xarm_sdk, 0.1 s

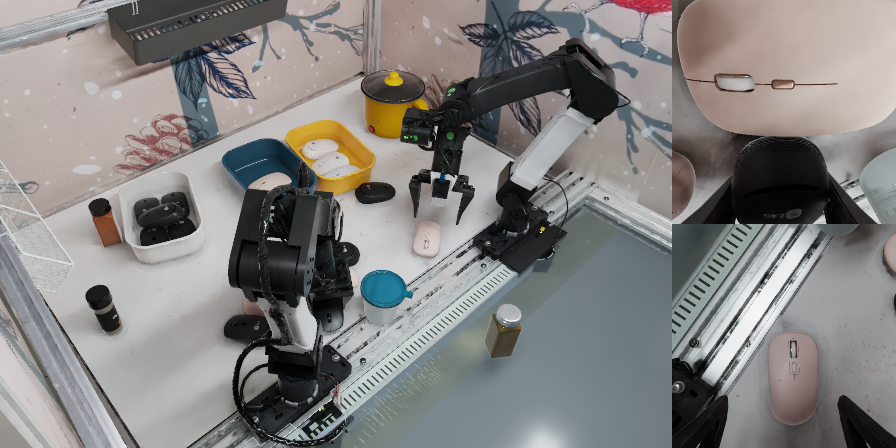R 95 -153 78, -26 40 -88, 83 55 0, 86. L 100 153 21, -6 -9 -99, -56 -82 11, 60. Camera -421 578 859, 55 -48 -68, -66 -75 -1
right.set_servo_cartesian([95.4, -152.5, 78.0, -179.9, -28.3, 123.5])
right.set_gripper_position(770)
left.set_servo_cartesian([100.3, 152.7, 21.5, 173.8, 0.1, -34.3])
left.set_gripper_position(538)

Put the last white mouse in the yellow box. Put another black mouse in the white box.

right.set_servo_cartesian([95.3, -152.6, 77.9, -179.9, -28.3, 123.5])
right.set_gripper_position(773)
left.set_servo_cartesian([133.3, 164.1, 74.9, 174.0, 0.9, -28.6])
left.set_gripper_position(404)
